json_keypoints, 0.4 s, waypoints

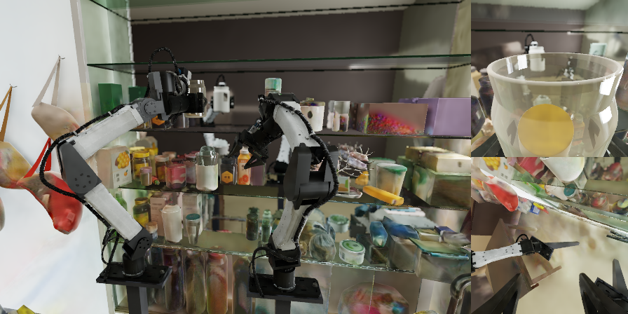R 145 -81 451, 23 67 -71, 34 -73 -59, 66. L 273 98 640, 97 -22 8, -22 -98 0, 82. Camera -650 -167 637, 97 12 -21, 12 -99 0
{"right": {"points": [117.2, -161.1, 536.1, 130.1, -48.9, 476.8, 159.1, -112.2, 426.0]}, "left": {"points": [156.8, 124.2, 630.6, 262.1, 47.9, 640.4, 284.7, 147.8, 640.3]}}

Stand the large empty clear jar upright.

{"right": {"points": [117.3, -161.0, 536.2, 130.2, -48.9, 477.0, 159.5, -112.1, 426.3]}, "left": {"points": [231.5, 109.6, 631.2, 338.3, 45.0, 648.2, 356.0, 119.4, 647.2]}}
